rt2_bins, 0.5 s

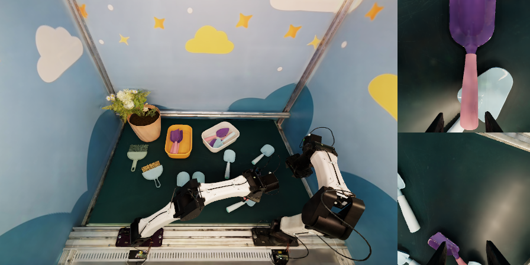R 263 -422 146, 17 -7 -98, -93 -35 -14, 44. L 184 -203 74, 30 -20 -93, -45 -89 4, 43. Camera -116 70 872, 65 -3 -76, 0 -100 3

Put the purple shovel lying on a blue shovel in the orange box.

0 128 128 128 128 128 128 132 128 121 123 130 125 121 130
